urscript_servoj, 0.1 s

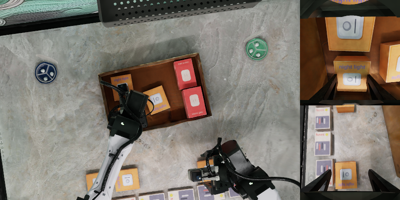R joints 25 81 46 -41 -27 -59, 213 -118 72, 2 51 -86, 100 -4 0, 87. L joints -27 128 103 -57 -5 -31, 414 102 32, 15 2 -99, 7 -100 0, 62. Camera 406 35 1273, 4 -1 -100, -14 -99 0
servoj([0.4419, 1.4052, 0.8067, -0.7076, -0.4747, -1.0250]) # right
rq_move(16) # right
servoj([-0.4790, 2.2412, 1.7910, -0.9983, -0.0885, -0.5481]) # left
rq_move(85) # left

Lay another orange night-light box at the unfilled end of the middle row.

servoj([0.4826, 1.4413, 0.8961, -0.7001, -0.3964, -0.8069]) # right
rq_move(14) # right
servoj([-0.4815, 2.1791, 1.7754, -0.9864, -0.0846, -0.5422]) # left
rq_move(118) # left
